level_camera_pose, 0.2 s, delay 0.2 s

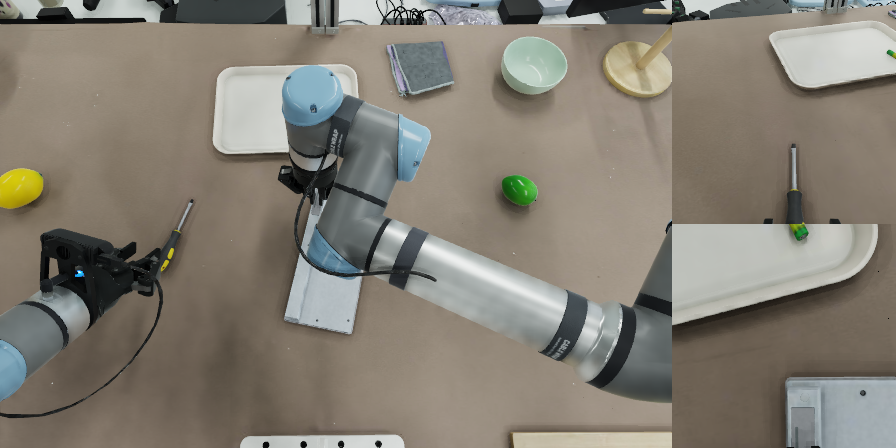R -27 750 344, 0 100 0, 98 0 -20, 14. L -313 695 217, 18 72 67, 97 0 -26, 41. Camera 789, 1 93 36, 100 -1 0
R493687336500600500598500480014 L422674304518572567597500474041

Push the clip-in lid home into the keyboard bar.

R494688337500600500598500480000 L422674304518572567597500474042
